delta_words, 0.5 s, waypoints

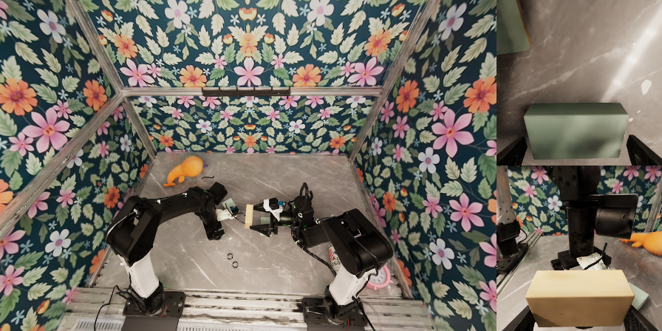R 1 698 365, -100 5 8, 8 2 100, 75. L -168 828 383, 5 100 0, 40 -2 -92, 92. Camera 853, -2 74 67, 100 3 0

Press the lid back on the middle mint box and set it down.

R right 0 close 3 L right 4 down 8 away 2 tipaway 1 tipright 1 open 1
